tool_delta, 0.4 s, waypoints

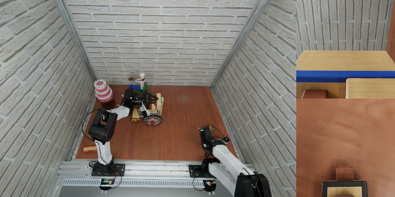R 470 866 257, 62 76 22, 32 1 -95, 31. L 63 654 486, 100 -2 -2, 2 100 1, 63. Camera 889, 1 79 62, 100 -1 0

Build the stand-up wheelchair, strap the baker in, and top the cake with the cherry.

R512503464502494475469 L500500500500500500459
